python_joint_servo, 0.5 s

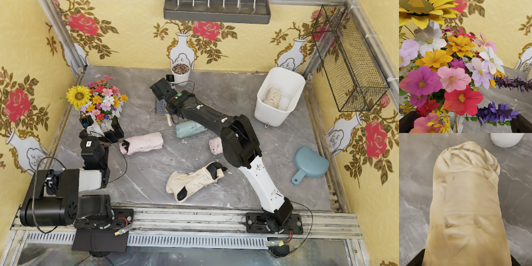R joints 48 137 122 -39 18 37, 443 110 110, 62 21 -76, 14 -98 -16, 66. L joints 3 72 5 61 -7 -12, 322 341 144, 98 17 -11, 19 -96 20, 91. Camera -191 -14 927, 52 -1 -85, 2 -100 3
right.servo_j([0.845, 2.385, 2.128, -0.672, 0.318, 0.640])
right.gripper.move(0.066)
left.servo_j([0.055, 1.257, 0.082, 1.058, -0.119, -0.218])
left.gripper.move(0.091)

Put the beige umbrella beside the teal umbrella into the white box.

right.servo_j([0.752, 2.182, 1.943, -0.694, 0.377, 0.598])
right.gripper.move(0.026)
